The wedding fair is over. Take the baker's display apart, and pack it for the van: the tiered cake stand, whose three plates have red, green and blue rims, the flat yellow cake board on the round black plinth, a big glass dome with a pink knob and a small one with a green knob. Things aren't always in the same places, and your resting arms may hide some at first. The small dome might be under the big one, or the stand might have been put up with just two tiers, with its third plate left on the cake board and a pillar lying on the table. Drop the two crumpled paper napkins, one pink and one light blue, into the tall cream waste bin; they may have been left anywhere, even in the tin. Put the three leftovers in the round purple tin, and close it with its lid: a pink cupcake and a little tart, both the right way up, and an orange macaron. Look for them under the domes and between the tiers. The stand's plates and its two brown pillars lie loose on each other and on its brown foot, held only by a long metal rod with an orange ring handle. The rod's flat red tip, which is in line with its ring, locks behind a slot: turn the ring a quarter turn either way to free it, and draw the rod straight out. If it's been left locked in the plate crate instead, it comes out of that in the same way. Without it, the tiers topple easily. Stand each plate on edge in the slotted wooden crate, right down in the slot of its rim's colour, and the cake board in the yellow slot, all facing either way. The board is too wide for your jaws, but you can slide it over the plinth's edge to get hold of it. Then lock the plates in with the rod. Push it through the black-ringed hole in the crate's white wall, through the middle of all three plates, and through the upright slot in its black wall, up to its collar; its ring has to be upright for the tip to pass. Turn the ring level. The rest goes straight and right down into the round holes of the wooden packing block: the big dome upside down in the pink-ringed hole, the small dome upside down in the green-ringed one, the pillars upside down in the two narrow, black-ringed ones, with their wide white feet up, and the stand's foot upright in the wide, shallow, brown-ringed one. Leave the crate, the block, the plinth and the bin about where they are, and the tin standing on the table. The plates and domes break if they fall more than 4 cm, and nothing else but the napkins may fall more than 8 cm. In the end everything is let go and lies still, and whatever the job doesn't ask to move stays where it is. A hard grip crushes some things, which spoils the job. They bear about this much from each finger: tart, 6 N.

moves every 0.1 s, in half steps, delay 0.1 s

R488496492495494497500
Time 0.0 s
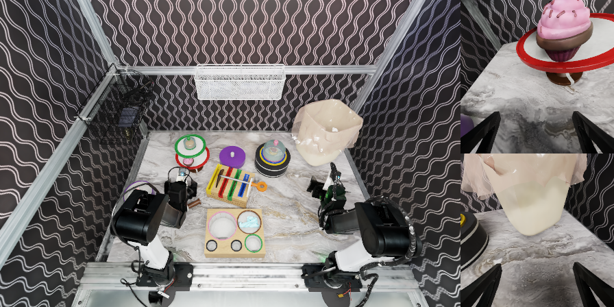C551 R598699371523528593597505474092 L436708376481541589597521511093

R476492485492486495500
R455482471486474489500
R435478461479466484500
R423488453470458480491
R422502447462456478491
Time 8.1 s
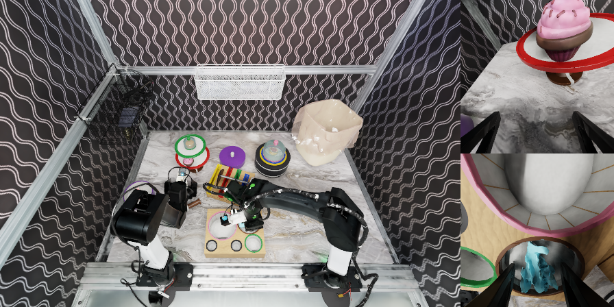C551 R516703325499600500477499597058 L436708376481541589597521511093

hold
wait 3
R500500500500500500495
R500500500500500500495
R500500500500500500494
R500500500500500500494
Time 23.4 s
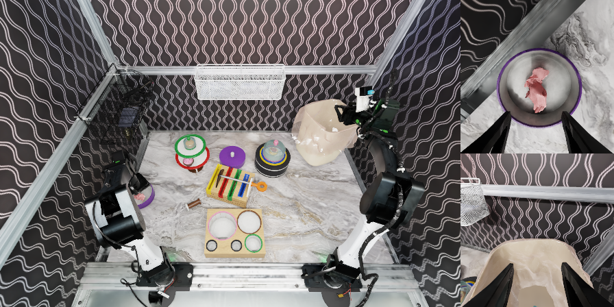C551 R611637423474517595597500526061 L392705357483597516566499575065

L487540513
L490538508
L491538506
L491536503
L493532503
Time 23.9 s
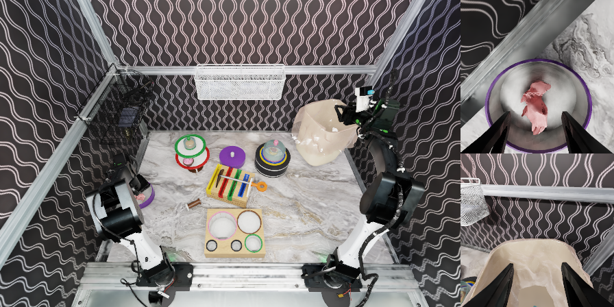C551 R611637423474517595597500526061 L390711359483597517566499575065

L493530503
L494528501
L496528500
L497528498
L498522496
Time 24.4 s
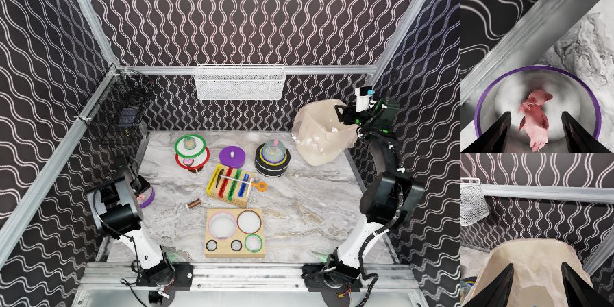C551 R611637423474517595597500526061 L389715360482597517566498575065

L498518496
L498512496
L499512494
L500512493
L500512493
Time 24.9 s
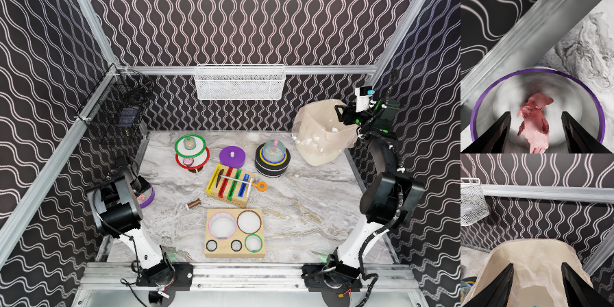C551 R611637423474517595597500526061 L389715360482597518566498575065

L502512494
L501506498
hold
hold
hold
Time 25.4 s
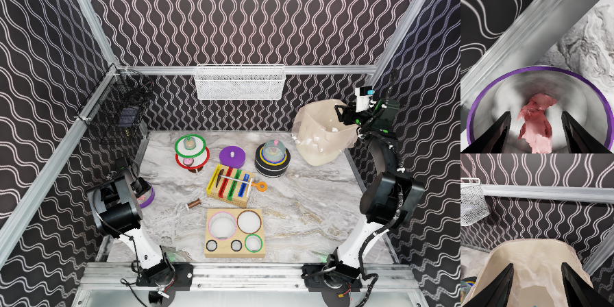C551 R611637423474517595597500526061 L389717360482597518567499575065

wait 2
L501500498500502500495
L501500498500502500495
L501500498500500500494
L500500500500500500494
L500498500500500500494
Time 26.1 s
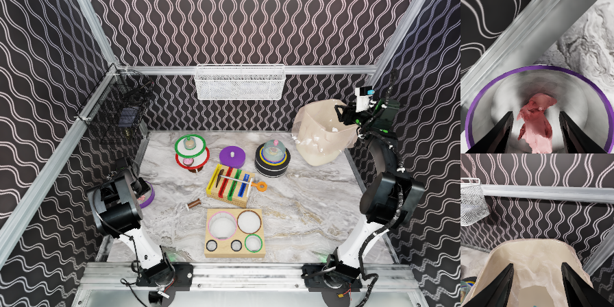C551 R611637423474517595597500526061 L389717359483597517567499574056

L500498500500500500494
L499498502500500500494
L500498500500500500494
L500498500500500500494
L500498500500500500494
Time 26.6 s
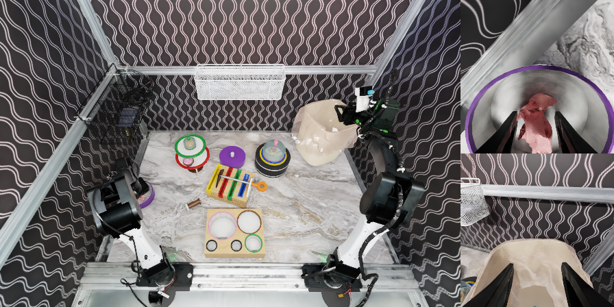C551 R611637423474517595597500526061 L389717359483597517567499574045

L500498500500500500494
L500498500500500500494
L499498502500500500494
L499498502500500500494
L499498502500500500494
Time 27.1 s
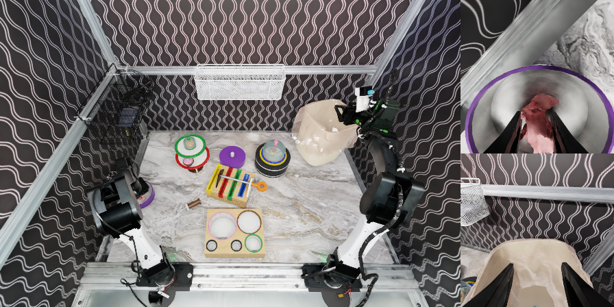C551 R611637423474517595597500526061 L389717359483597517567499574035

L500498500500500500494
L500498500500500500494
L500498500500500500494
L500498500500500500494
L500498500500500500495
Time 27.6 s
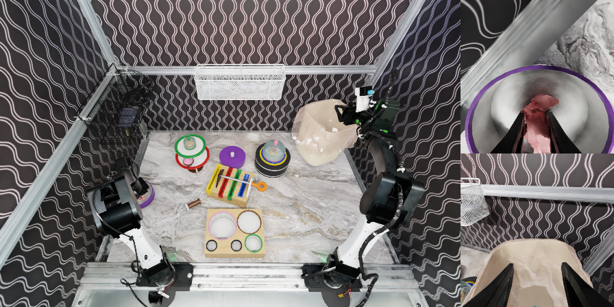C551 R611637423474517595597500526061 L389717359483597517567499574028

L499498502500500500495
L499484502500500500507
L500470500
L501446503504500500500
L502424501507500500500
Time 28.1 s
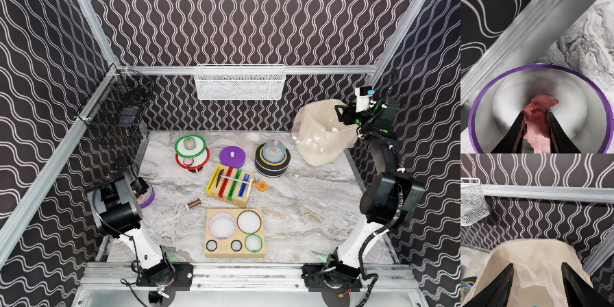C551 R611637423474517595597500526061 L389715359483597516567499574028

L508418503514504500500
L511420505520506499500
L523432501521510497500
L532440502519514496500
L543446499519520496500
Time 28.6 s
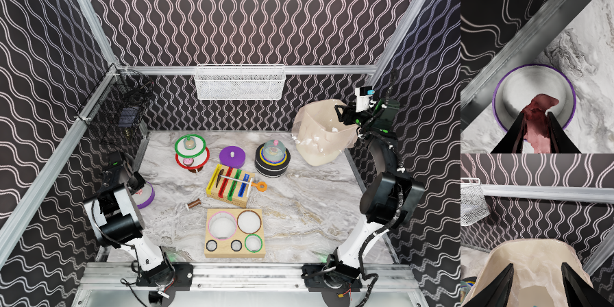C551 R611637423474517595597500526061 L391702360484595527569491571028

L554450494519524496500
L568456491518530498500
L575458494519534500500
L585458498519540503500
L590460496519544503500
